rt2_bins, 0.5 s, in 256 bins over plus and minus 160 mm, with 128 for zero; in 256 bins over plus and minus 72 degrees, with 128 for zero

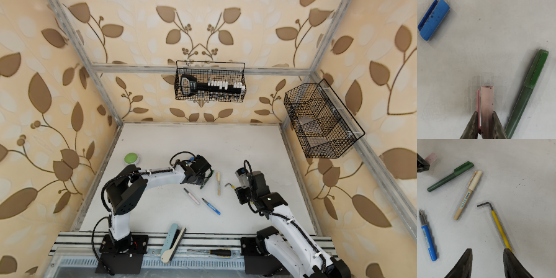R 220 -209 105, 52 30 -80, 43 -90 -6, 37. L 310 6 38, 41 -8 -91, -18 -98 0, 17. Camera -122 -59 902, 63 0 -77, 2 -100 1

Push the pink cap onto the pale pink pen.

0 109 239 118 127 130 157 155 99 200 140 115 131 98 255
